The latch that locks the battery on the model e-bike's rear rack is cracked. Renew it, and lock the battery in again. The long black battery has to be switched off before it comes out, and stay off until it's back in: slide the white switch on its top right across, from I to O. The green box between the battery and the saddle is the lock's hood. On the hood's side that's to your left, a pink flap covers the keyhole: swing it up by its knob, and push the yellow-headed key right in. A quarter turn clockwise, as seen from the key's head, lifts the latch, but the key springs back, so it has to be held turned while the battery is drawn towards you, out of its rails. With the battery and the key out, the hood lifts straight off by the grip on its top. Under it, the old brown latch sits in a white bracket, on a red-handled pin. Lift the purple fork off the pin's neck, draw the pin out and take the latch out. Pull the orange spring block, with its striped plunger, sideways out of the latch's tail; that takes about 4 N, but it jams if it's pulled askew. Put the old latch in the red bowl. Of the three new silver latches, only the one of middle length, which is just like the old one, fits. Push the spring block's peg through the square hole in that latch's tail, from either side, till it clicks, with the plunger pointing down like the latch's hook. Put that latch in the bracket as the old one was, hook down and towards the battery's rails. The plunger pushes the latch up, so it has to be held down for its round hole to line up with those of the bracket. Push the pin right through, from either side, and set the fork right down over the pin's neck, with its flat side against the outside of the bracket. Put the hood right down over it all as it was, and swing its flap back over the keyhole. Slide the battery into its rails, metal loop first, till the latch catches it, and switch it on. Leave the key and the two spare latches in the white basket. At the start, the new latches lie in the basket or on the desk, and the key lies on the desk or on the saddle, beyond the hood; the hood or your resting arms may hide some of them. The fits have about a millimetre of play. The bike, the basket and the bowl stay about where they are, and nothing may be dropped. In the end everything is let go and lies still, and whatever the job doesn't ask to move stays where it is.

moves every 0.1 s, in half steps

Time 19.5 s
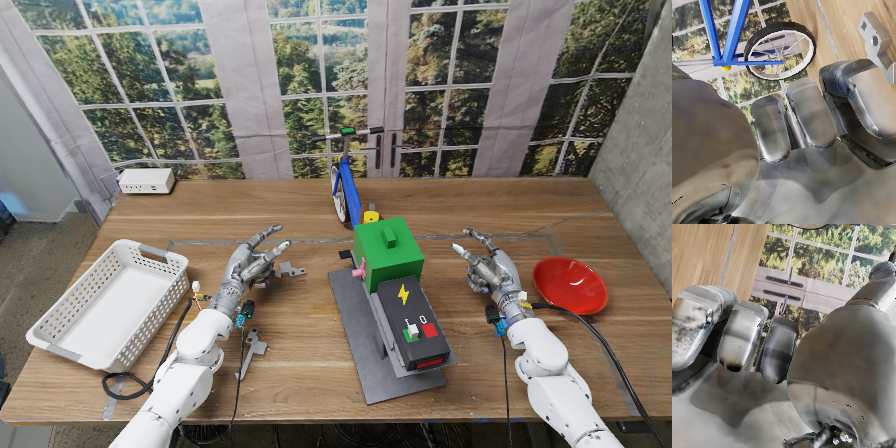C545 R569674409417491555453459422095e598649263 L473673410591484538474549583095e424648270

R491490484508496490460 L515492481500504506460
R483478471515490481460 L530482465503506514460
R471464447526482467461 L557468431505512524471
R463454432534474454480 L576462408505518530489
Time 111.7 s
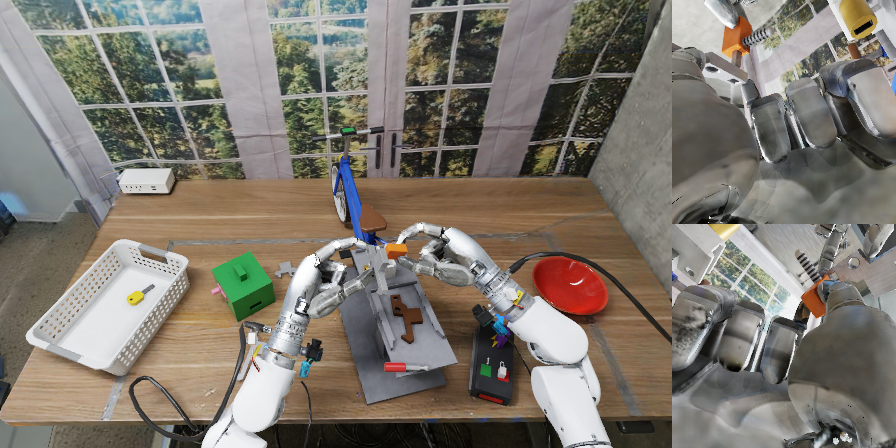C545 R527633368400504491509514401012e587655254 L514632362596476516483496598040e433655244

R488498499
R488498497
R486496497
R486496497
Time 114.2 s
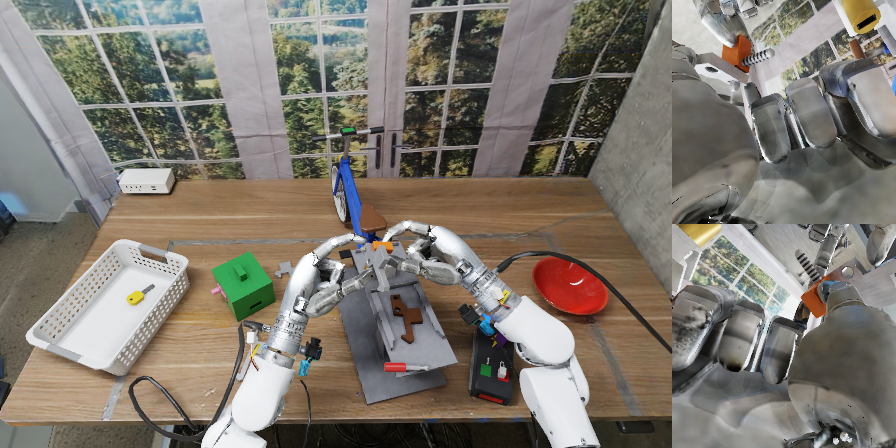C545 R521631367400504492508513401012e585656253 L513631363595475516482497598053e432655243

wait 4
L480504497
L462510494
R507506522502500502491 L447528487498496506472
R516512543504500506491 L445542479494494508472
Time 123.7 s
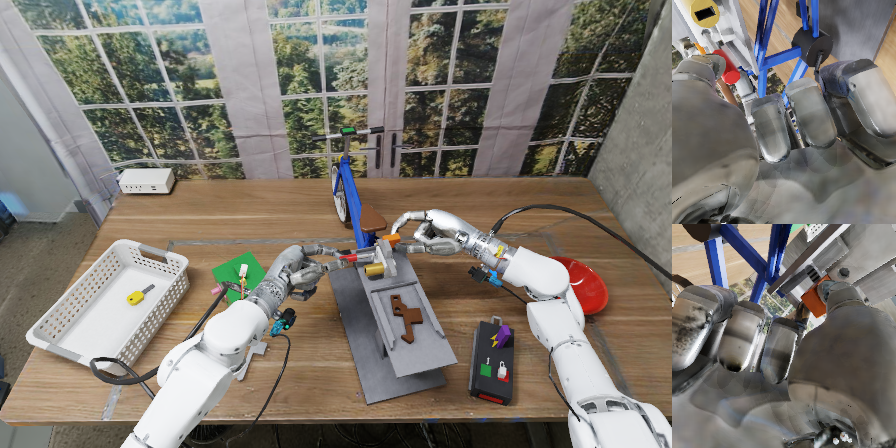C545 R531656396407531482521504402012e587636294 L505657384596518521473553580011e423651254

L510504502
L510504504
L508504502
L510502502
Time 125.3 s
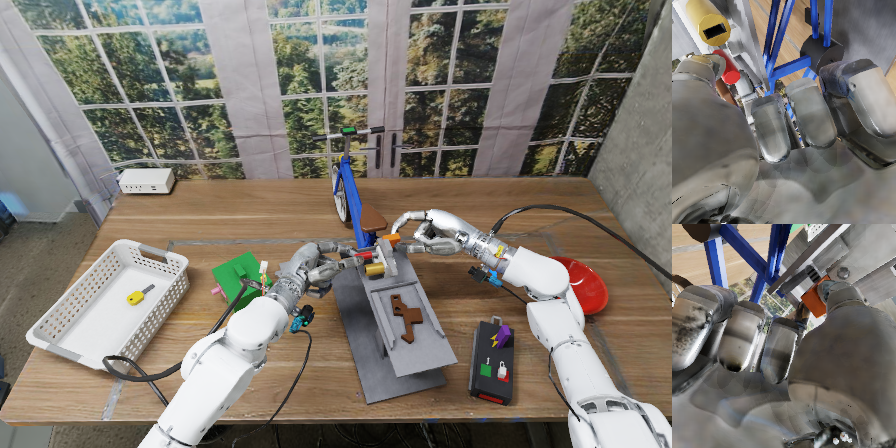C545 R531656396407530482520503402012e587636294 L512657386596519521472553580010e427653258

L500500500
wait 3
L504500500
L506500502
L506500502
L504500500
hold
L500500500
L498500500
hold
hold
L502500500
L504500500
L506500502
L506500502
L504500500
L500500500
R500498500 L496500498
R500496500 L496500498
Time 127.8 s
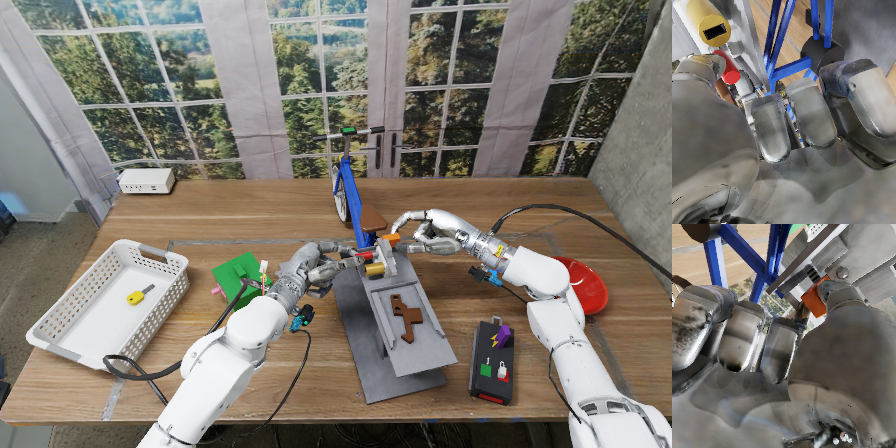C545 R531656396407531481520503402012e587636293 L513657386596518521473553580010e427652258

R502500500 L508500502
R502502500 L504500502
R500504500
R500506500 L504500502
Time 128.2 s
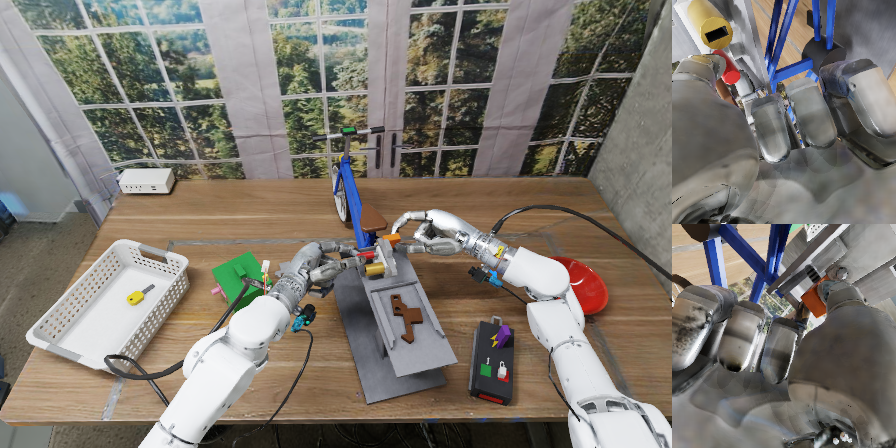C545 R531656396406530482520504402012e587636294 L513657386596518521473553580010e428653259

R500506502 L504500502
R500504502 L504500502
R500500502 L504500502
R500496500 L506500502
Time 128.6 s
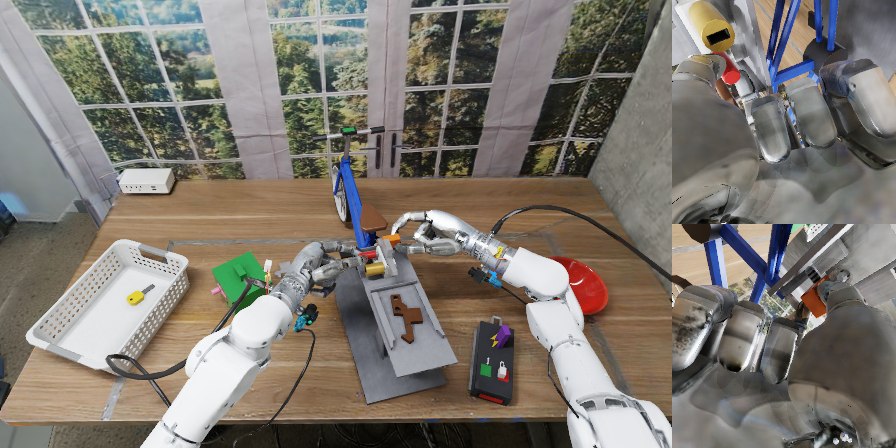C545 R531657396407530481521504402012e587635294 L514657386596518521473553580010e428653259

L506500502
L504500502
L504500502
hold
L502500500
R502502502 L502498496
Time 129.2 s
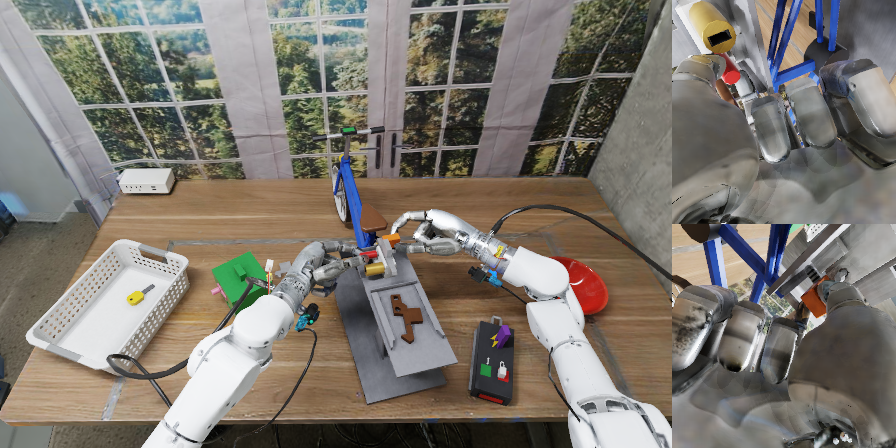C545 R531657396407530482521504402012e587636294 L515657386596518521472553580010e429653259

R500502504 L500498494
L500498494
L502498496
L508498496
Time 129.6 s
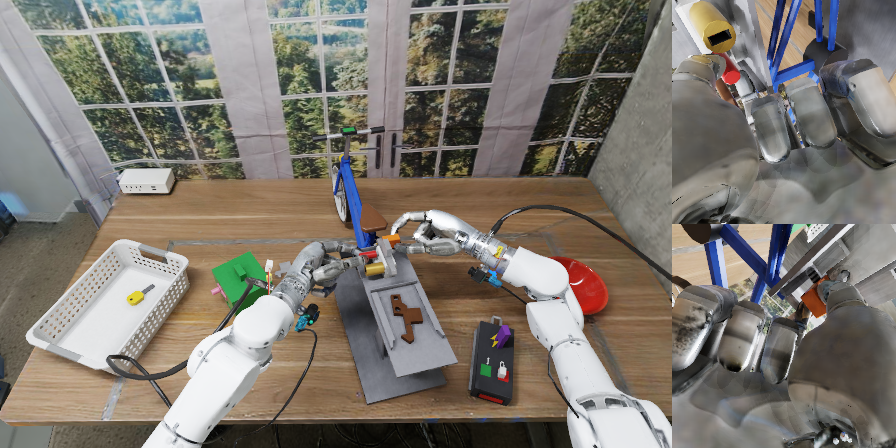C545 R531657396407531481521504402012e587635294 L514657386596519521472553580010e429653259

L512500497
L514500497
L516500497
L512500497
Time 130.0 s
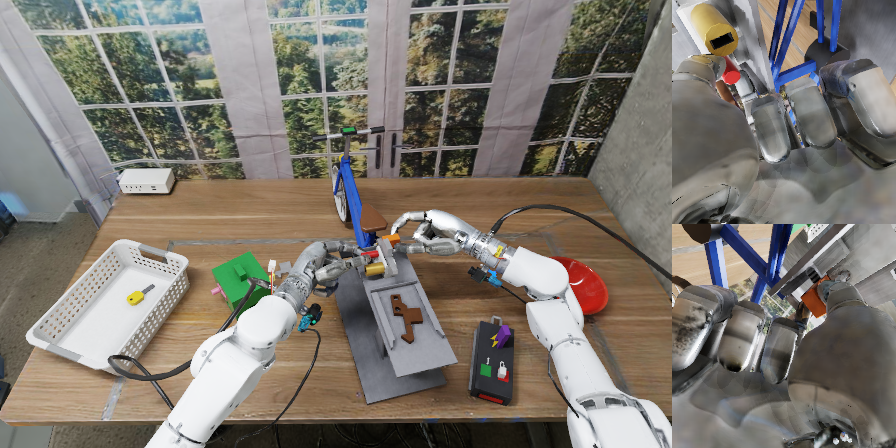C545 R531657396407531481521503402012e587635294 L515657387596519522471553580010e429653259

L510500496
L510500496
L510500496
L510498496
L510498496
L510500496
L510500496
L504500498500500500492
L500500498
R500500500500500500520 L502500498500498500518
R500500500500500500520 L502500498500498500518
R500500500500500500515 L502500498500500500513
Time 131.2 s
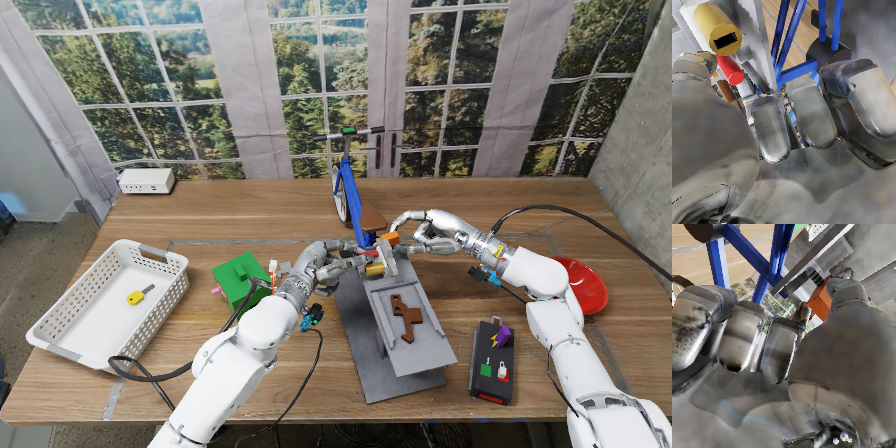C545 R531657397406530482520503402025e587635294 L516657387596519523471552580022e430653259

hold
R498498496 L500504498
R498498496 L498504500
R498498496 L498504500
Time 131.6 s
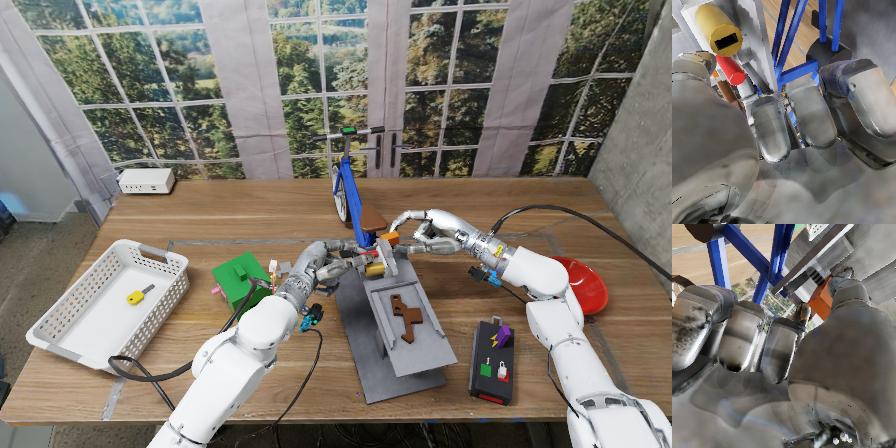C545 R531657397406530482520503402026e587635295 L516657386596519522471552580023e429653259

R498498496
R498498496
R522492501 L476498495
R544486504 L453492488
R572498497508512498513 L427510479507510518518
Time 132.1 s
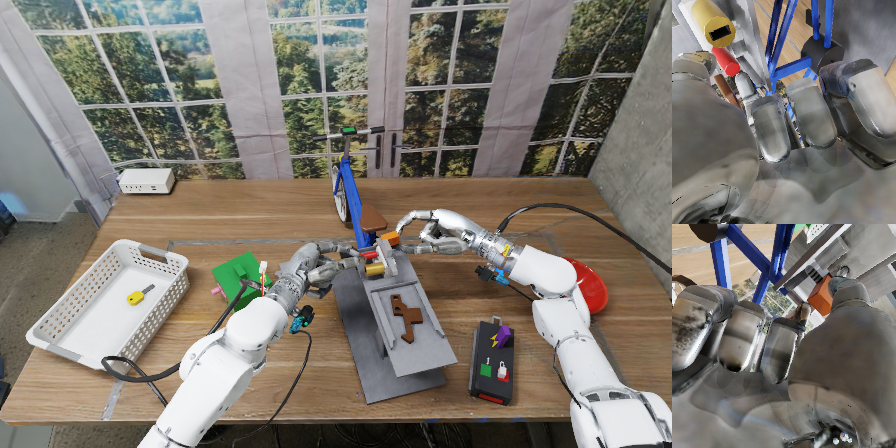C545 R536656397407531482520505402030e589634294 L511657384596520520472552581027e425651257

R587516484516522495512 L415532472512520533518
R604552451518534489507 L400560467518530551510
R611570433517542483500 L396576459521536561500
R620568416505538470500 L394586455521538567500
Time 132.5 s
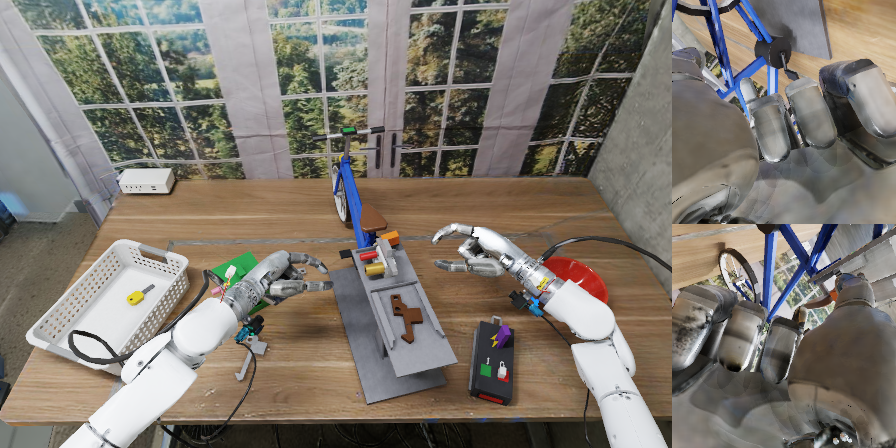C545 R555663389409540508498516401038e599644272 L493668377586551505477531592040e405638255

R622560410490532460500 L396586453521540565500
R622548412480518459500 L404582455521540565500
R616552410472504459500 L406582458519538565500
R610560421478496469500e566452453 L418578460517538565500
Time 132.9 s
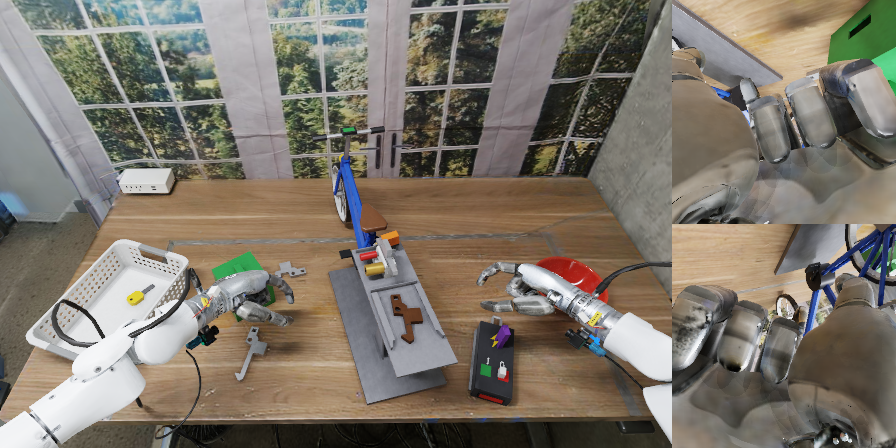C545 R577673373424564509492505400038e611643249 L474683369554584496495509599040e392622256

R605562431489492479500e549458482 L424576464517536567500
R582564446493494488500 L439566471517534565500
R560550465496498494500 L451556476515534561500
R529524485 L469540483510526546500
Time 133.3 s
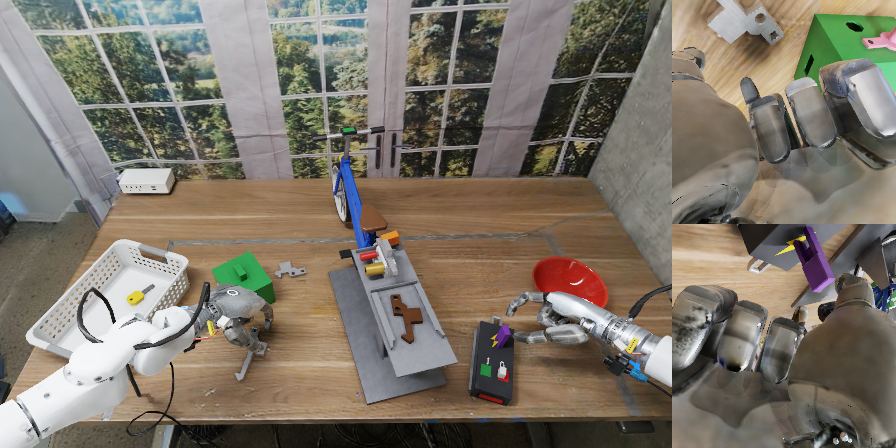C545 R591684363429570504496501400038e617638247 L461697363510599499516500599040e388614259

R514506497 L482528491506520532500e506514504
R502496502 L496512496503510516500e508518498
L504500502
L502498502
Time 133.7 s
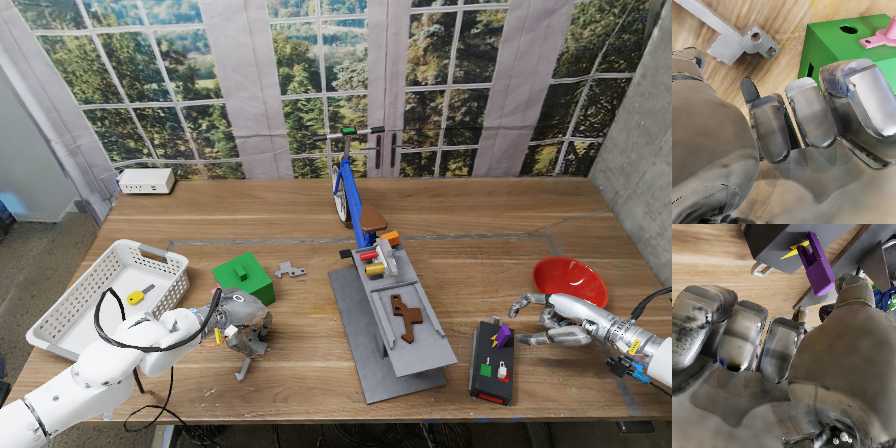C545 R592684363429570504496501400038e617638247 L459699362499600500522500597040e389615260

hold
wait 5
L500504502
L500510504
L500512502
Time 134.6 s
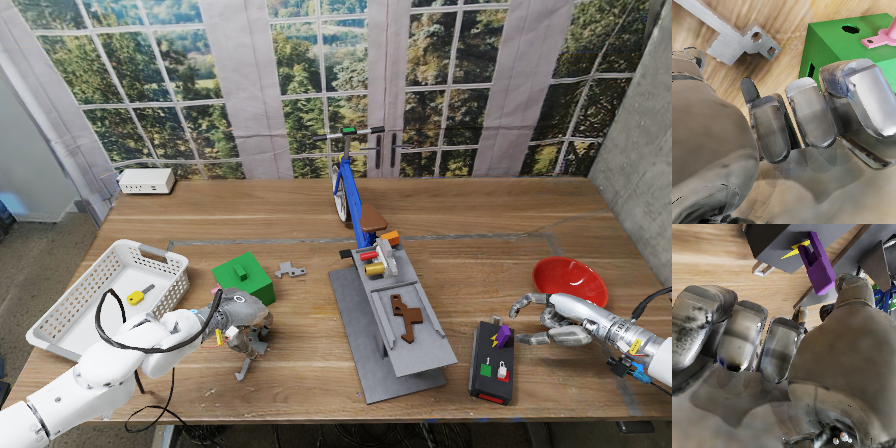C545 R592684363429570504496501400038e617638247 L460700363500600500522500597040e389617260

L500512504500498500500
L498514506e510524492
L498512504e510524492
L498514502500498498500
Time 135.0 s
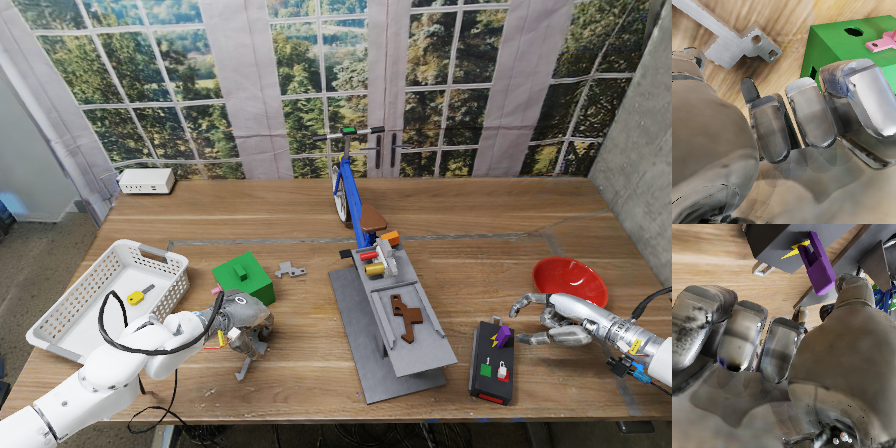C545 R592684363429570504496501400038e617638247 L460702364500600501522499598040e391620259

L496516502
L496516502
L500516500
L500514502
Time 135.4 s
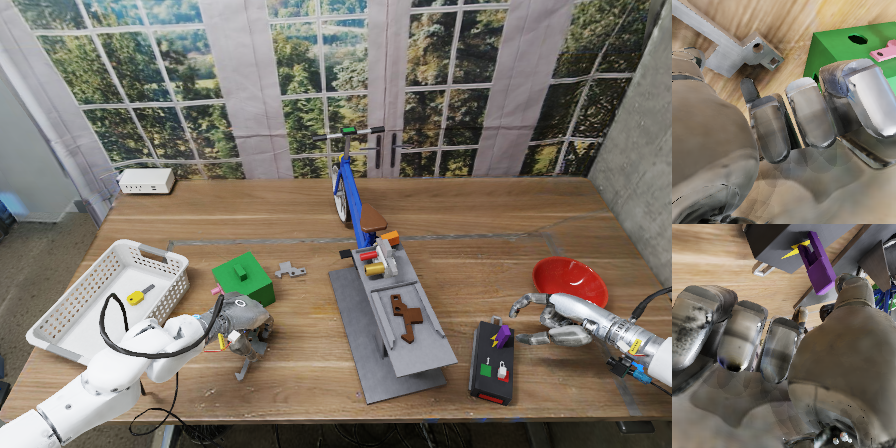C545 R592684363429570504496501400039e617638247 L459705364500600501521499598040e392622259

L500510500
L500512500
L500514500
L500514500
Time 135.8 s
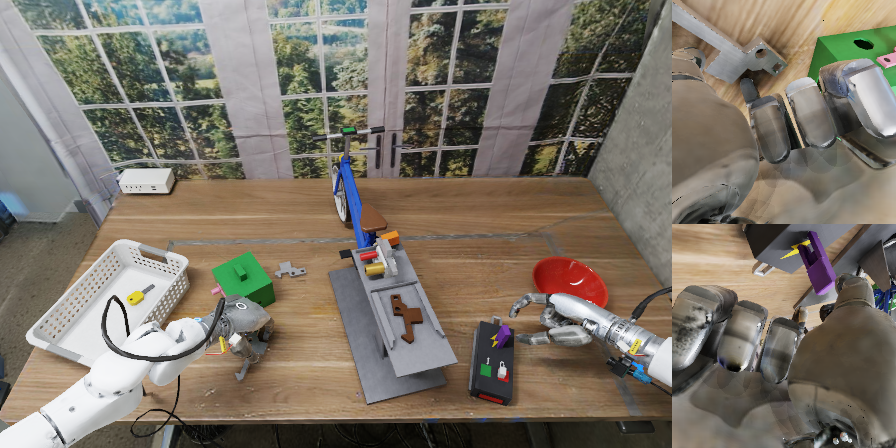C545 R592684363429570504496501400039e617638247 L459708364500600501521499598040e392623259

L500512502
L500512502
L500514500
L500500500
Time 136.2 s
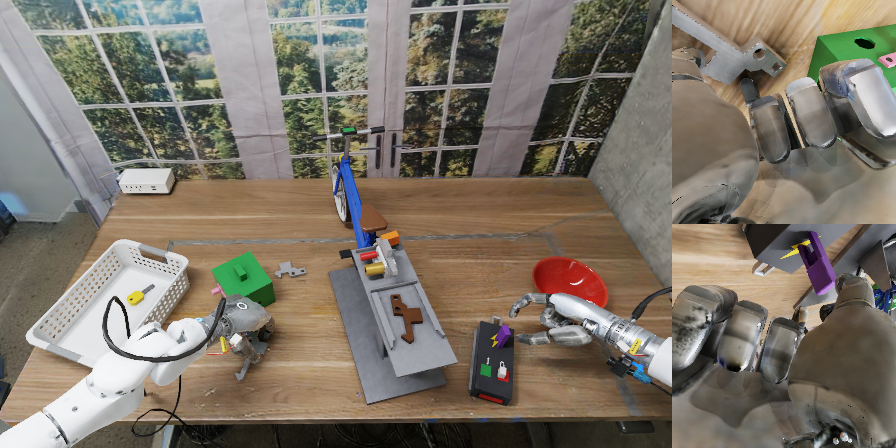C545 R592684363429570504496501400039e617638247 L460708365500600502521498598040e393623259

L500500500500500500500
hold
hold
hold
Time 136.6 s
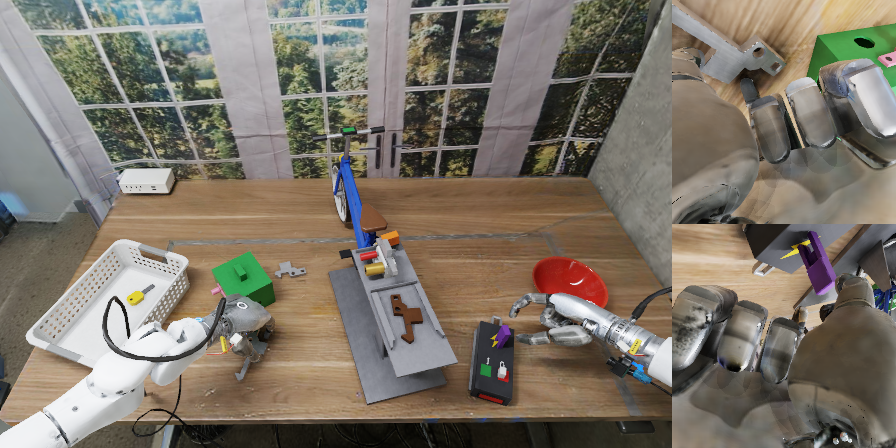C545 R592684363429570504496501400039e617638247 L460708365501600502521498598040e393623259

hold
L498502498500500500460
L498502500500500500460
L500500500500500500477
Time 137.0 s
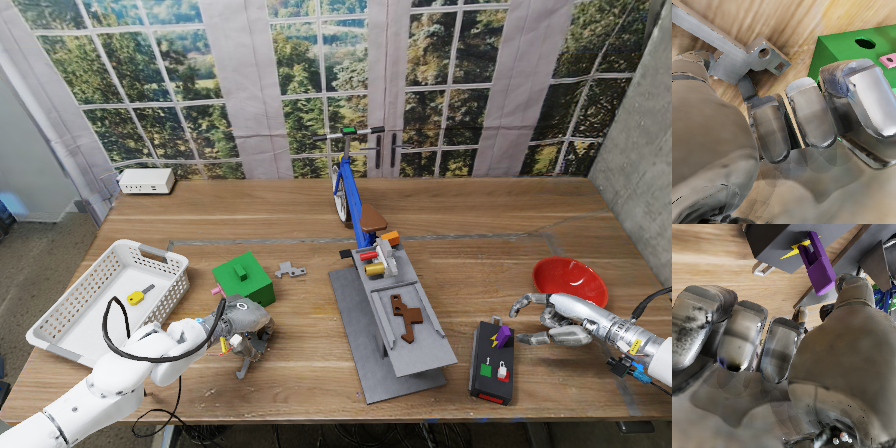C545 R592684363429570504496501400039e617638247 L460708365500600502521498598026e392623259

L500500500500500500477
L500500500500500500477
L500478500
L500456500
L500462504
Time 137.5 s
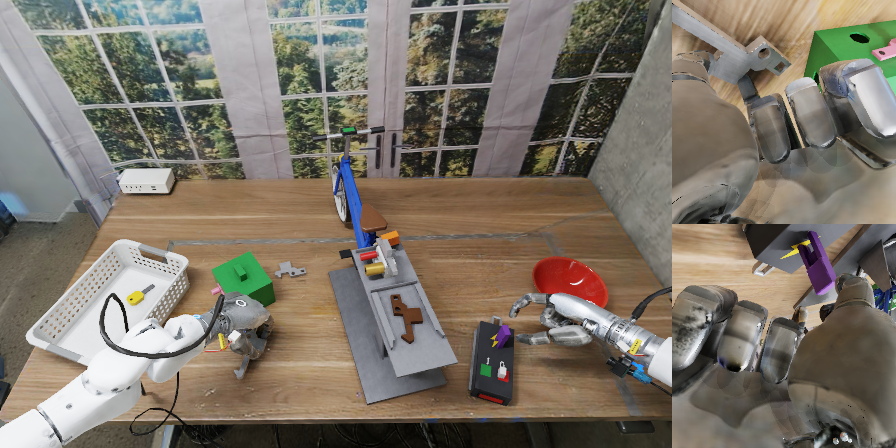C545 R592684363429570504496501400039e617638247 L460704364501600501521499598026e391621259

L498482504
hold
hold
L502496502
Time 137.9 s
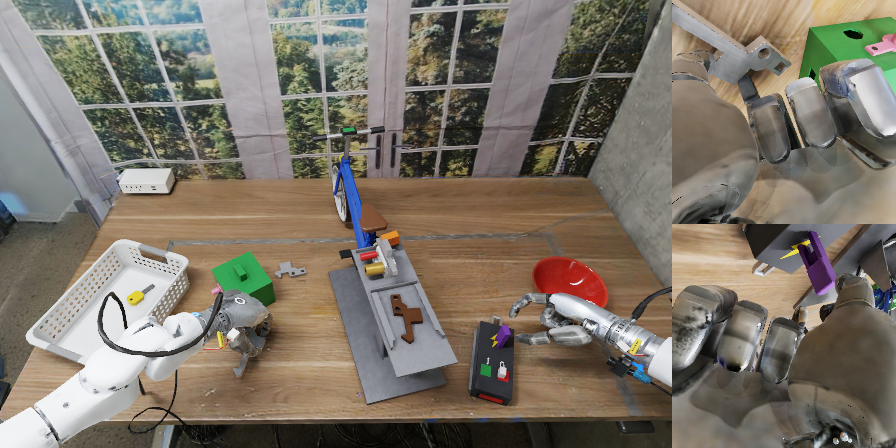C545 R592684363429570504496501400039e617638247 L459703364500600501521498598026e391621259

L502496502
hold
hold
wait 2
L486486497498494500490
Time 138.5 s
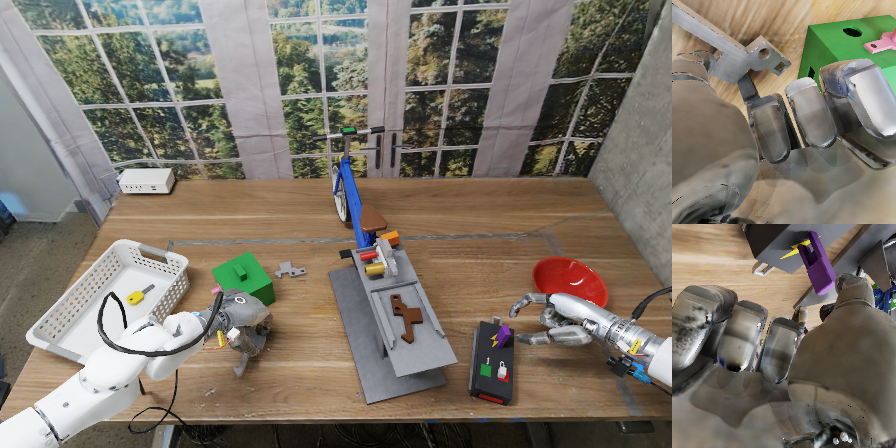C545 R592684363429570504496501400039e617638247 L459702364501600501521499598026e390620258

L470472493498486500490
L426456498502472504490
L396450497502460508490
L376446510505460512490e484472451
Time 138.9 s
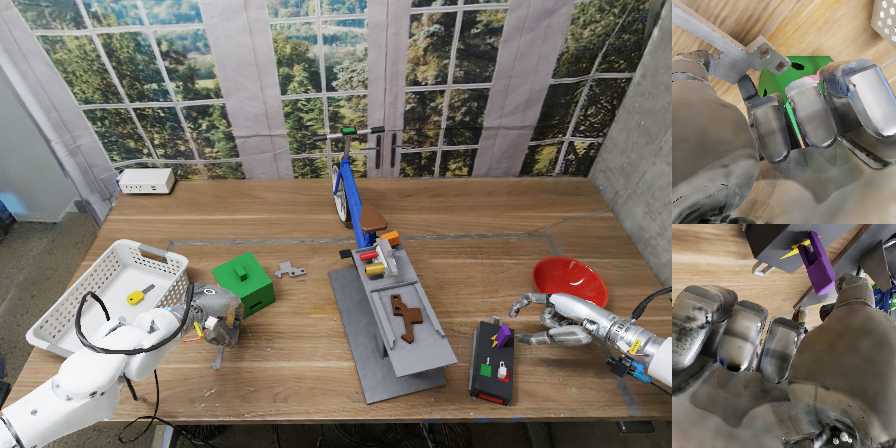C545 R592684363429570504496501400039e617638247 L444694365497600502499498600026e387612253

L375442520507464514490e496494454
L369444534509466512490
L370446542511470512490
L364456547508476508490
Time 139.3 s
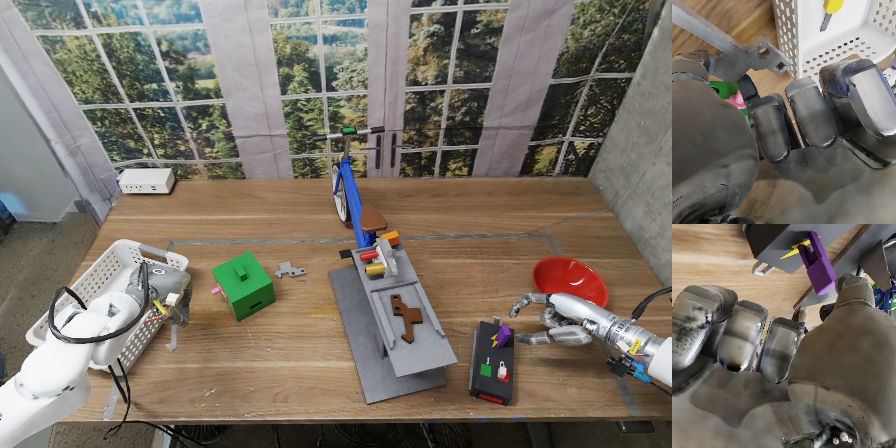C545 R592684363429570504496501400039e617638247 L419683372489599506478492597026e386611248

L358464547506480504490e504508492
L350478543502484498490e504514498
L350490541500484492490
L358500535497488488490
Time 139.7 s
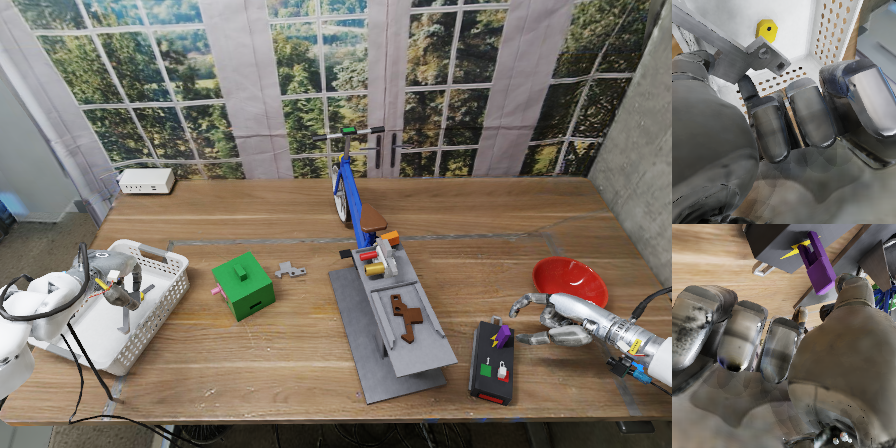C545 R592684363429570504496501400039e617638247 L393681379492600505469493595026e386611249

L369508526495492486490
L407542516496496490490
L438572511498496494490e516534537
L478604503e524552531
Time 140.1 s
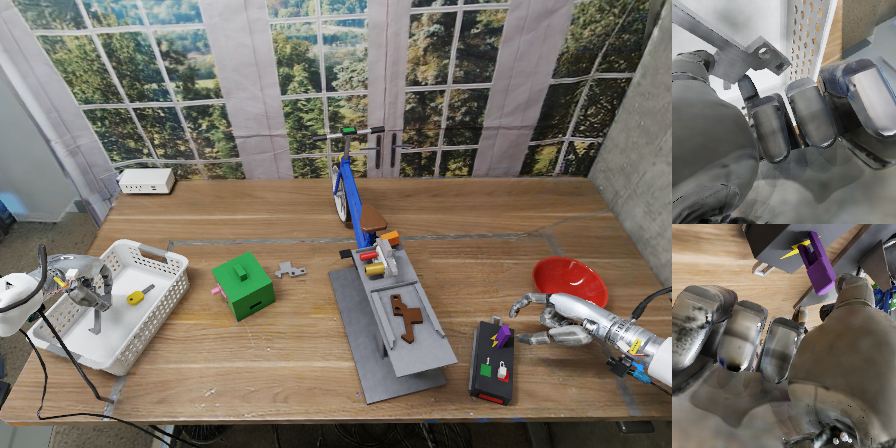C545 R592684363429570504496501400039e617638247 L376691381497600502466497594026e387613255

L496616502
L506590504
L506562502
R488510501 L502524506500500500520
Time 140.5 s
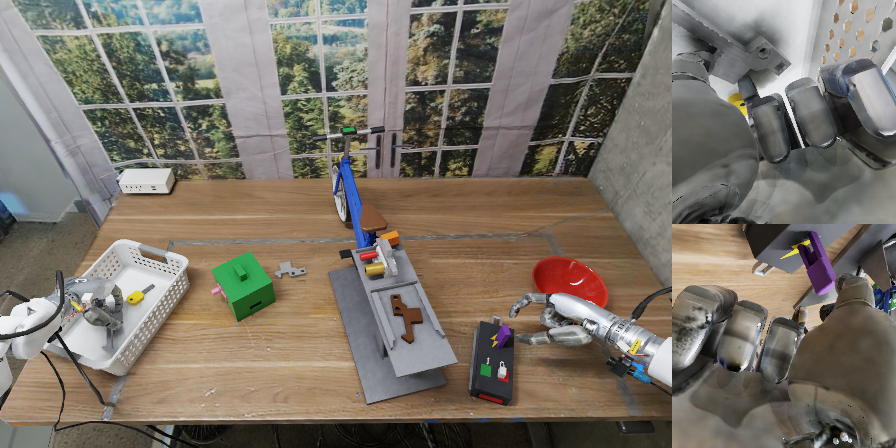C545 R592684363429570504496501400039e617638247 L376706381498600501466498594026e391621259

R476520501 L500508504500500500520
R468530500 L500498504500500500517
R468530498
R480518499 L502478500
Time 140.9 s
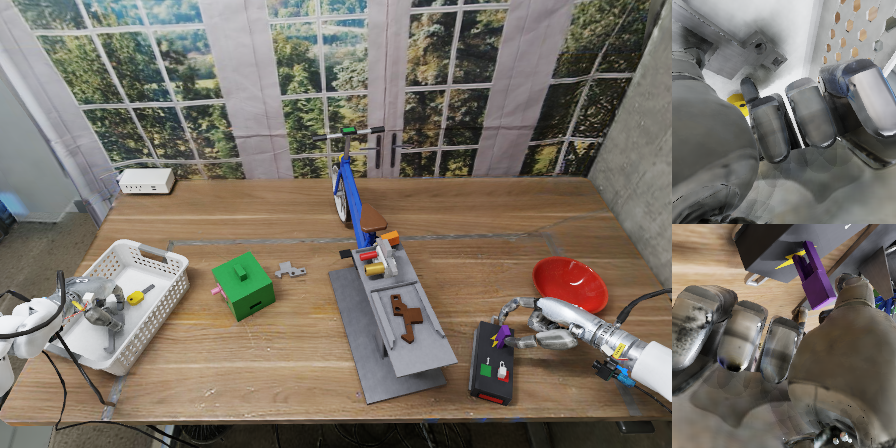C545 R587688363429570504496501400039e615640247 L376706382499600501465498594040e391620260

R492508498 L502456500
R498502500500500502460 L498414500
R498502500500500502460 L498388498
R496502500500498500485 L516392501506500492500
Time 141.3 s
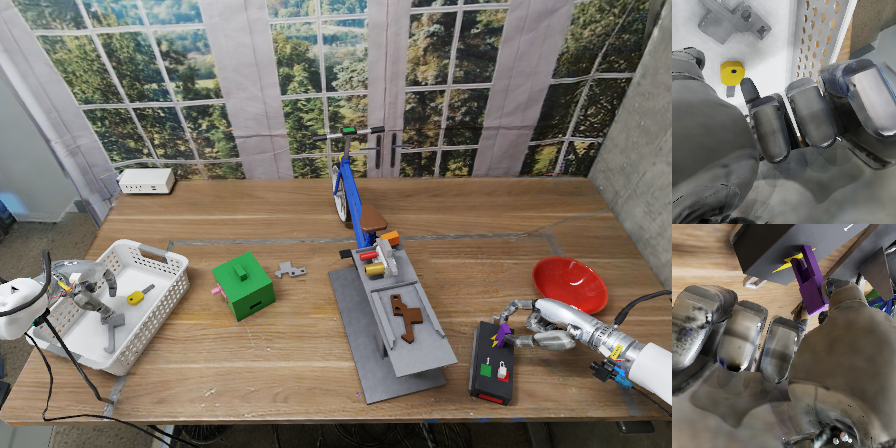C545 R587689363428570504495501400018e615640247 L378689382501600502465498594040e388615256

R496502498500498500485 L536412502509498482500
R496478500500500500485 L576452496514492461483
R496454500 L608470501519486445483
R469434516500504498490 L628484498519486435493
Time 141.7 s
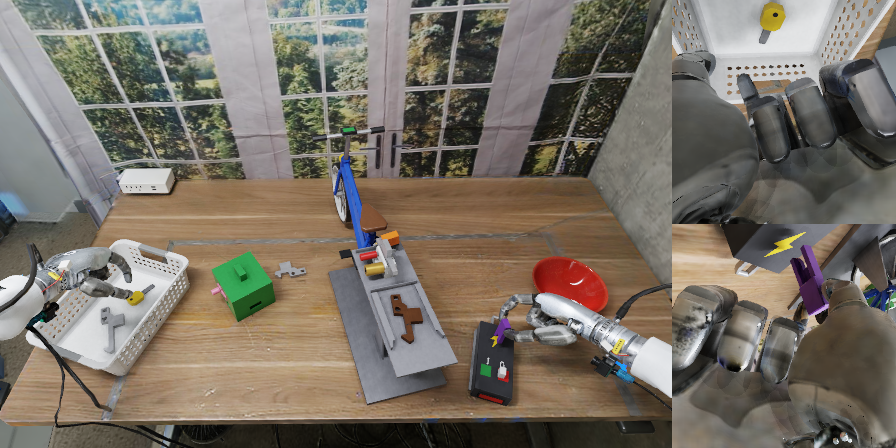C545 R585683364428570504495501400018e616640246 L394678383530595514459500591025e390620249

R443430527498508496490 L634482500519486433500
R412420538500502490490 L636480501517486433500
R400414545501496486490 L638480499513488433500
R390406549503480484490 L638480499509490435500
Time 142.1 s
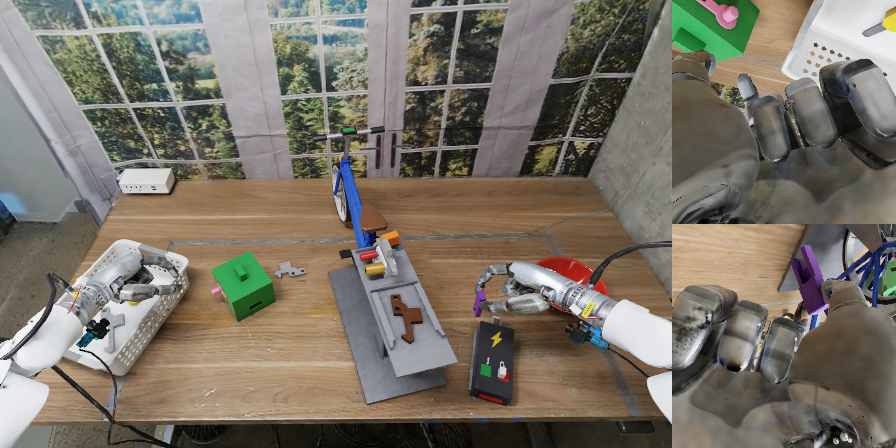C545 R569669372434575503494499400018e616639247 L421674383567569527453512587025e400634241

R392404553505470484490 L640478499507492438500
R397402559506470492490 L642476501503494444500
R397400559506474502490 L644476501502496448500
R397404557505482512490 L646472501498498454500
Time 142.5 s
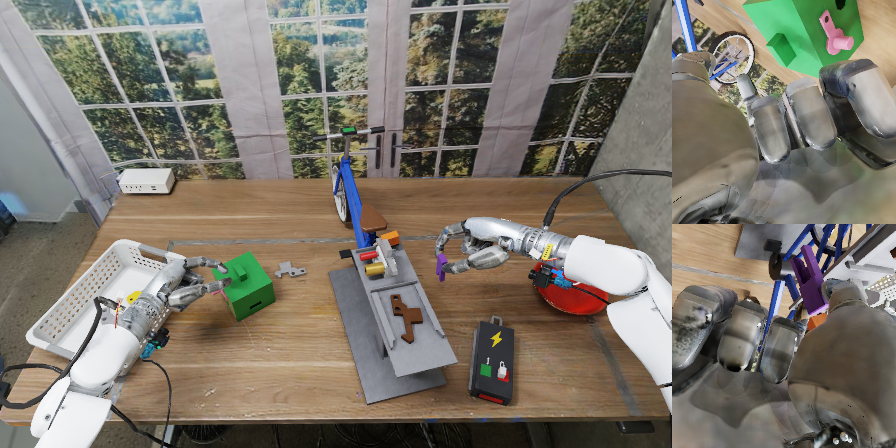C545 R549651382436577493513501401018e614636267 L448670383586539532456528585025e413645239

R397406557503486516490e466484594 L646472501494500458500
R412422546503492516490e467488572 L646468501492504466500
R428438537503496514490 L646468503491508472500
R449482520500498510490 L646464503491510478500
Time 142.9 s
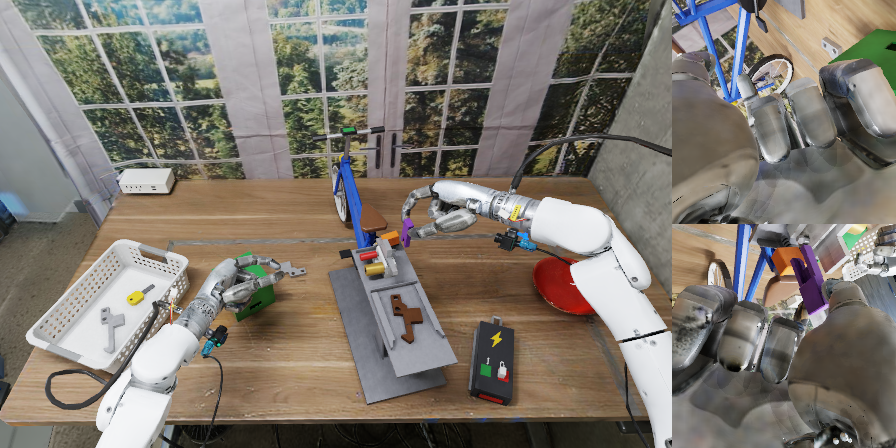C545 R533638390429570491517505402018e608635279 L475665384594521528466543584025e423651241

R462516506 L646464503489512482500
R482522499 L642464503489514486500
R492510498 L636464505490514490500
L606468505494512494500e518504549
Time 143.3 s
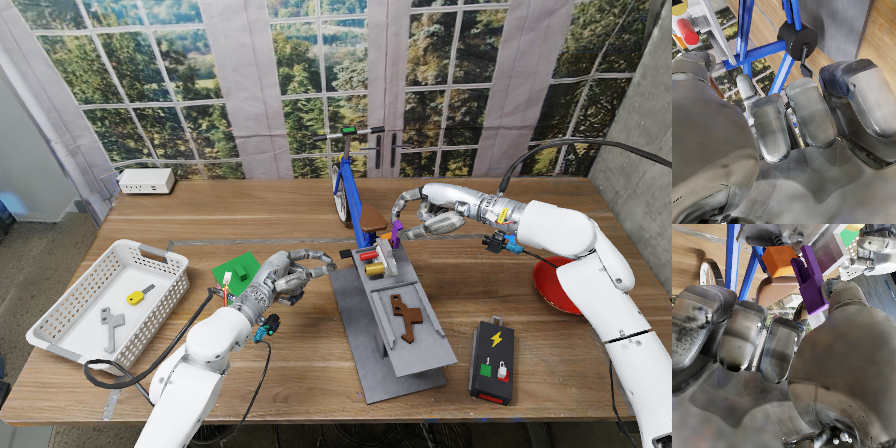C545 R530641390429569490518504402018e606636280 L501660384597515518476552582025e430654249

L580472502496510496500e512500541
L538488502
L516494501
hold
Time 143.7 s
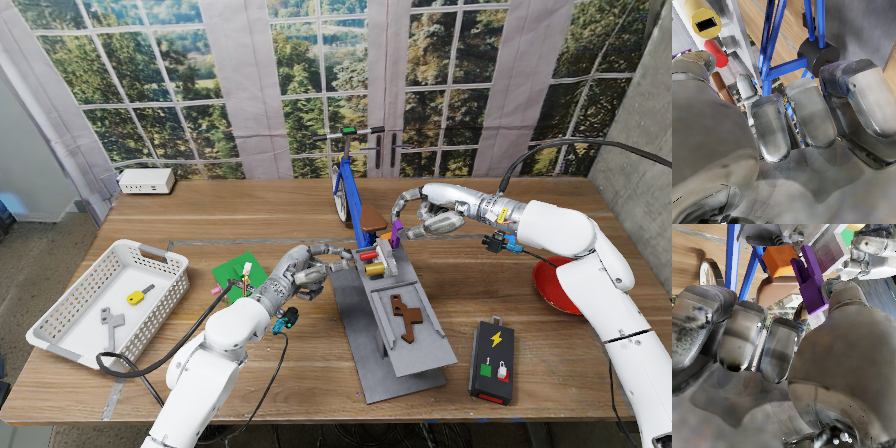C545 R530641390429569490518504402018e606636280 L508658384598515515479554582025e432655253

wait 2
L514500505500496500500
L528502509500494502500
L540500506
L542496508
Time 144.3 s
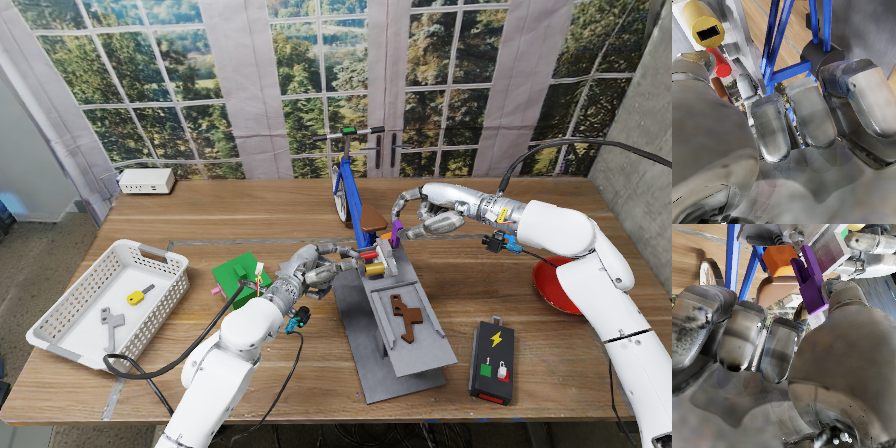C545 R530641390429569490518504402018e606636280 L513658386597516518477553581025e435655255

L524496507
L510500502
L504500500500500500475
L504500500500500500475
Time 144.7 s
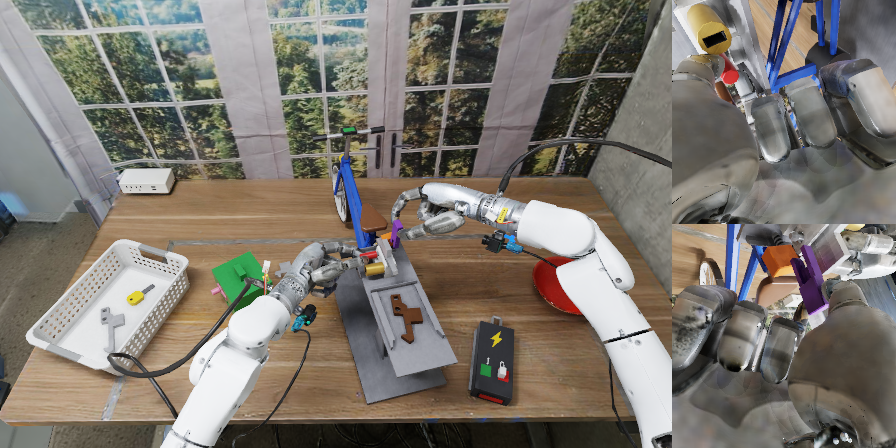C545 R530641390429569490518504402018e606636280 L515658386597516518477553581011e436656256

L502500500500500500491
L502500500500500500491
L502500500500500500491
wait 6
L500498500498500504491
L500498500496500510491
L498496500497500514491
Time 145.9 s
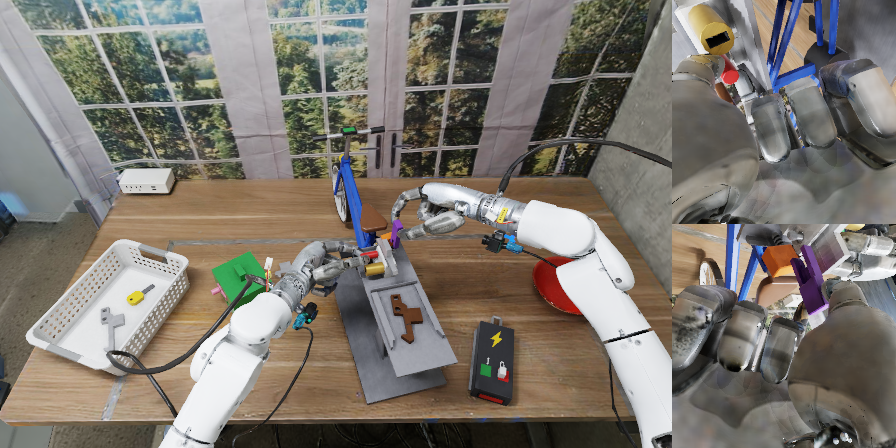C545 R530641390429569490518504402018e606636280 L515658386596520518474554581011e436655257

L498496500497502514491
L498498500498500508491
hold
L502502500
